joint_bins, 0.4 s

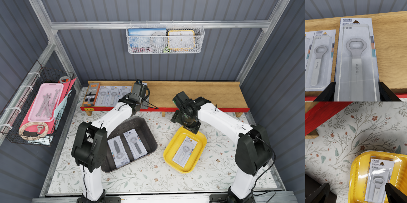R joints 32 105 87 -60 7 62, 342 -113 126, 23 1 -97, -50 -85 -13, 86. L joints -25 111 87 -23 -18 -11, 497 123 157, 72 -1 -70, -8 -99 -6, 67. Camera -107 54 902, 62 -1 -78, -2 -100 -1

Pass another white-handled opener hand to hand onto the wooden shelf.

133 114 103 127 135 142 239 135 137 123 141 134 127 148
